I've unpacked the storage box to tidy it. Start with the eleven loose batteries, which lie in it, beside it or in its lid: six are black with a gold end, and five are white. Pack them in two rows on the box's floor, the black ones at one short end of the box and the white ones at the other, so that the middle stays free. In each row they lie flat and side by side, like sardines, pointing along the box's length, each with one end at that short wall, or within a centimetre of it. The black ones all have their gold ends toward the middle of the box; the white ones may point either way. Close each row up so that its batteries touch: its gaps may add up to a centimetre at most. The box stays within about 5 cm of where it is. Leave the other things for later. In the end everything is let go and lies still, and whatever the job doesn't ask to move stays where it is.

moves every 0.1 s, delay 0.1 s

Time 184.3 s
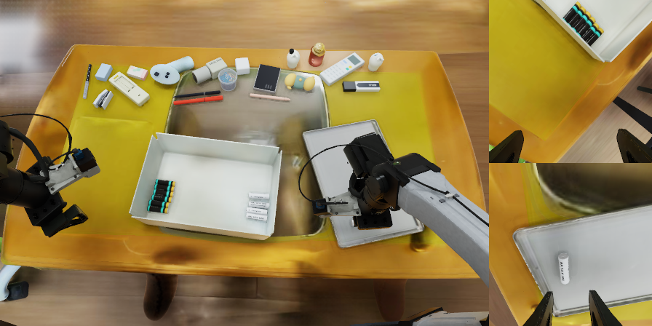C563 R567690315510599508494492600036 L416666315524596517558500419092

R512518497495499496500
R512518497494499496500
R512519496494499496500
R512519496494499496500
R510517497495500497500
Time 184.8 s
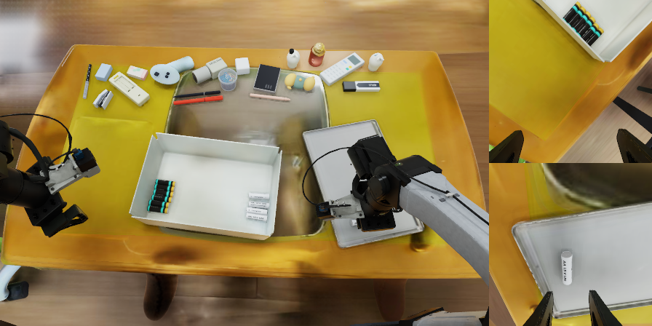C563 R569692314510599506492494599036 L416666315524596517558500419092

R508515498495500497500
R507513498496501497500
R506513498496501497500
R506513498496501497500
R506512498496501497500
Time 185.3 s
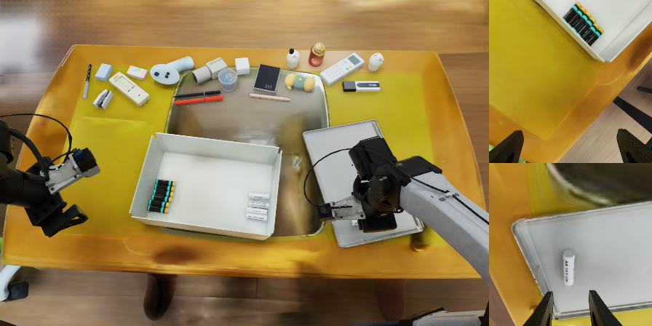C563 R570693314511599505491495599036 L416666315524596517558500419092

R506510498496501497500
R504505500
R502502500
hold
hold
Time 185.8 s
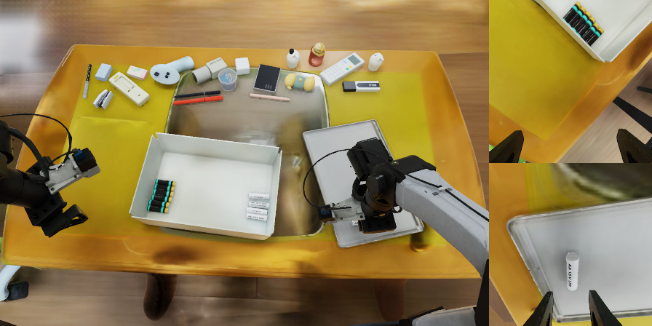C563 R571696314514599502492499600036 L416666315524596517558500419092

hold
R500506501
R500510501
R500513499
R500512497
R500508498
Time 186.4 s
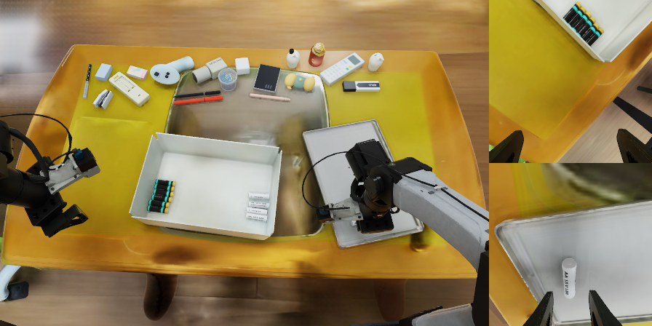C563 R571699314514599503492498600036 L416666315524596517558500419092

R500507498498500500500
R500507498
R500509498
R500508498
R500506498
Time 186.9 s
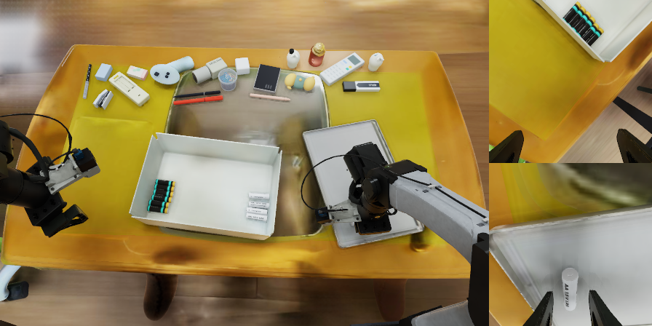C563 R571702314514599502492499600036 L416666315524596517558500419092

R500503498
R500501498
hold
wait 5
R500500500499500500470
R500500500499500500470
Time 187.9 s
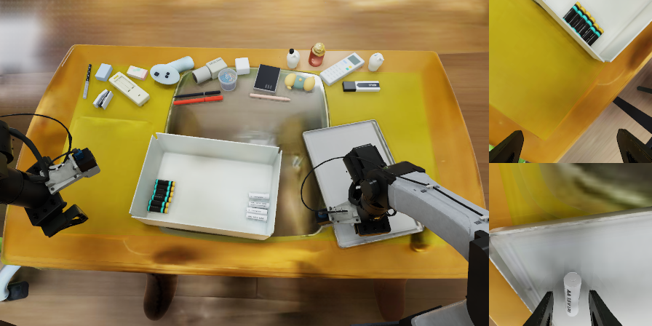C563 R571703314514599501492500600027 L416666315524596517558500419092

R500500500499500500488
R500500501500500500494
R499500501500500500494
R499500501500500500494
R499489503503500501490
R498478506507500502490
R485467514508500501490
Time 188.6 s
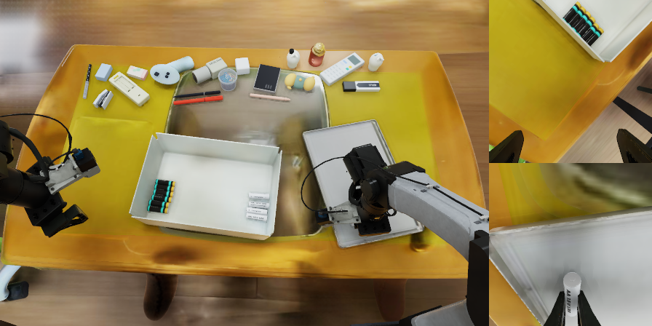C563 R572703313514599501492500600013 L416666315524596517558500419092

R471457524509501501490
R455453532510503501490
R446454532510505502490
R451465524508506501490
R459472520508507501490
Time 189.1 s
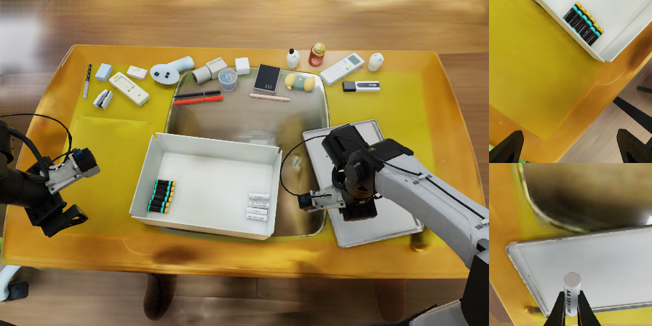C563 R558689320513599506490496599013 L416666315524596517558500419092

R464475517507508501490
R464475517506507501490
R462476518507507501490
R460477518507506501490
R460479517506507501490
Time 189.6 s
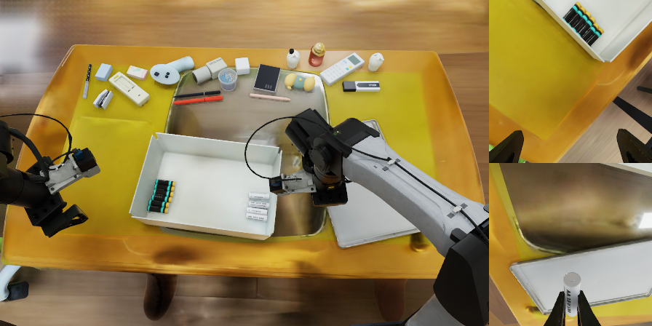C563 R544681325514599509495492600013 L416666315524596517558500419092

R460480517506507502490
R460482518506507502490
R460482517506506502490
R459485517506506503490
R458488516505506504490
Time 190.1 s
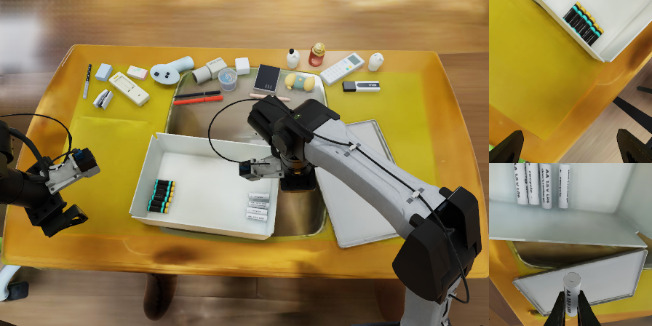C563 R529676331515598510499489599013 L416666315524596517558500419092

R458493515504507504490
R457497514503507505490
R458505513502507506490
R460510512501506507490
R472521509498507507490
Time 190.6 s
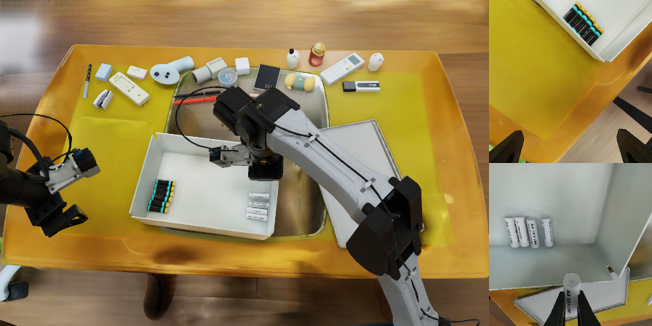C563 R514678338514598512506487599013 L416666315524596517558500419092

R481529506496507507490
R487532506496507506490
R493533503496506505490
R501534500495506502490
R504531498495505501490
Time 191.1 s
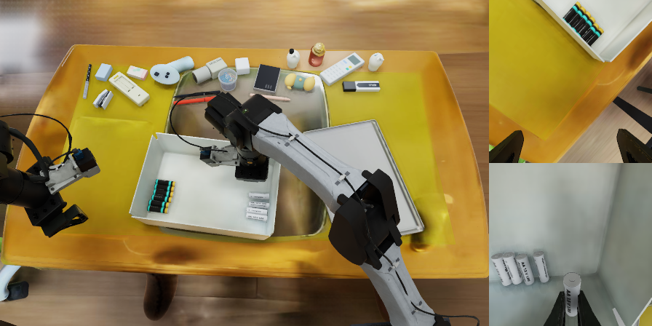C563 R508690341509599508512491599013 L416666315524596517558500419092

R501524498496504502490
R500518494496503501490
R500514491495502499490
R500512490495501499490
R500511489495501499490
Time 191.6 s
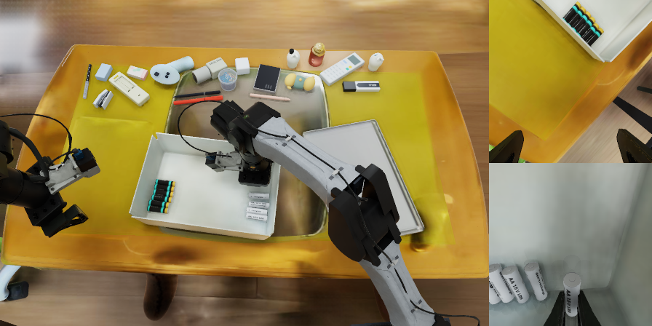C563 R510698340511599504514495599013 L416666315524596517558500419092

R499508490496501499490
R500508490496501499490
R501510490496501498490
R501511489495501498490
R500509490496501499490
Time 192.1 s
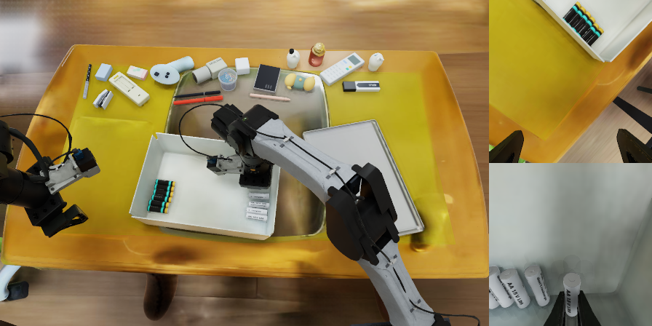C563 R511700339513599501514497599013 L416666315524596517558500419092

R499507491497501499490
R498504493
R498503494
R498503495
R498503494
R498502496
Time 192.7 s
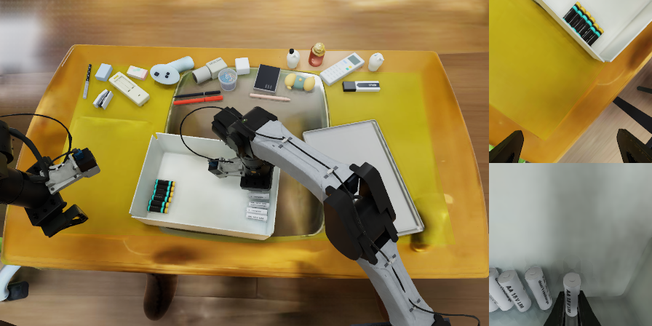C563 R512702338514599499514499599013 L416666315524596517558500419092

R498502496
R498501497
R498501498
R498500498
hold
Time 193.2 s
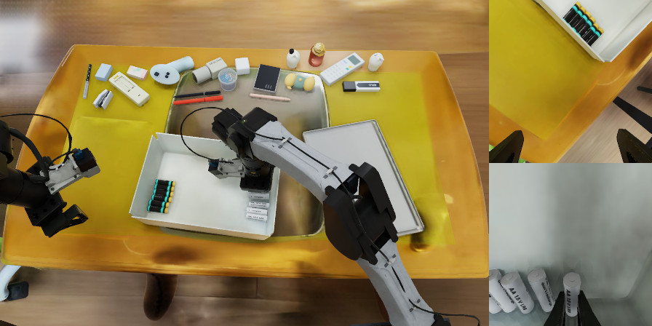C563 R512702337514599498515500599013 L416666315524596517558500419092

hold
hold
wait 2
R500500501500500500514
R500499501500500500507
hold
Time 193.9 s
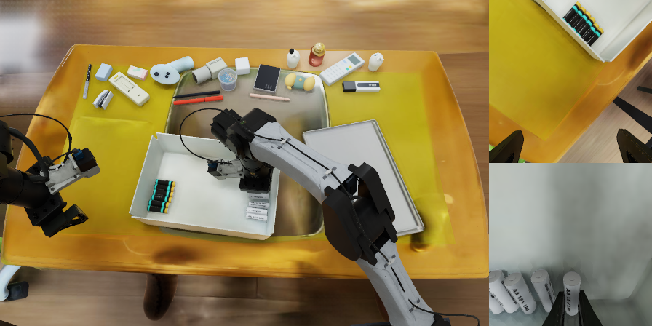C563 R512702337514599497515501599022 L416666315524596517558500419092

R499499502
R499499502
R499498502
R499498502
R497488504503500503500
R496478505505500504500
R495472506506500505500
R495466507507500506500
R500463516513501505500
R505461525519503503500
R507468526520504501500
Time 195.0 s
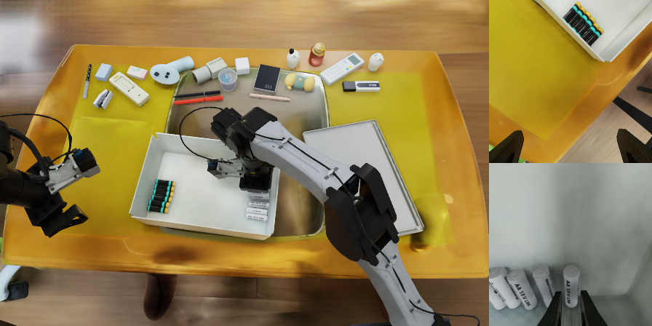C563 R511700338512599501515497599020 L416666315524596517558500419092

R509479521518504499500
R509495511511503497486
R509501504505502496486
R507501501503501496500
R505503501502500497500
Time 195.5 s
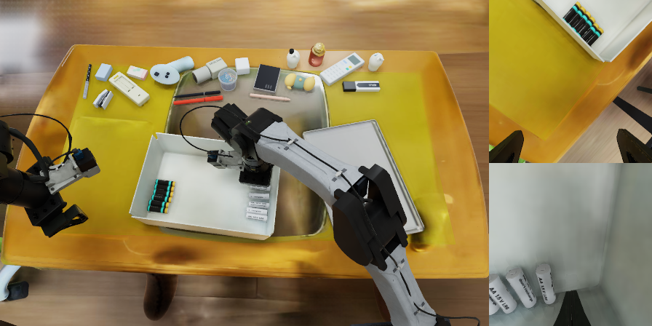C563 R511698343512598514517485597002 L416666315524596517558500419092

R504506499502500497500
R504507499501500497500
R505509497500500496500
R505510497500500496500
R506513496499500496500
